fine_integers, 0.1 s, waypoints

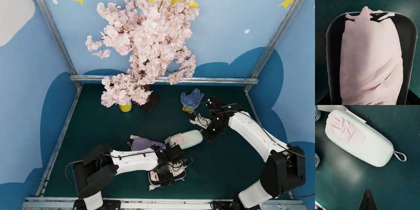R 297 -184 128, 12 16 -98, 79 -61 -1, 0. L 148 3 22, 5 -19 -98, -96 -29 1, 83. Camera -113 63 885, 62 -2 -79, 0 -100 2
29726,-18447,12820,-27255,-13369,-2675,0,14791,276,2204,24142,-17952,2328,8345

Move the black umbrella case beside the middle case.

28492,-17349,12897,-27865,-11650,-2463,0,15182,-210,2189,24238,-17624,2714,7375
